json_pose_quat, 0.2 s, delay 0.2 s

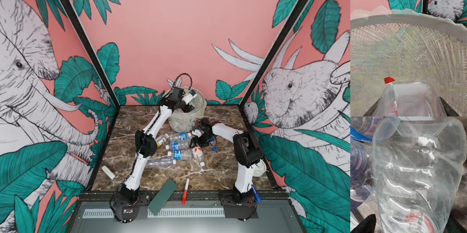R 309 -89 39, -16 47 -87, 25 -83 -50, 81. L 530 -51 240, 49 -65 -58, -83 -55 -9, 60. Camera -101 61 890, 63 -1 -78, -1 -100 0
{"right": {"position": [0.309, -0.089, 0.039], "rotation": [0.254, -0.955, -0.144, 0.045], "gripper": 0.081}, "left": {"position": [0.530, -0.051, 0.240], "rotation": [0.182, 0.773, -0.439, 0.419], "gripper": 0.060}}

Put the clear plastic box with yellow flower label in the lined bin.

{"right": {"position": [0.308, -0.089, 0.037], "rotation": [0.254, -0.956, -0.141, 0.047], "gripper": 0.082}, "left": {"position": [0.529, -0.053, 0.225], "rotation": [0.184, 0.777, -0.446, 0.404], "gripper": 0.056}}
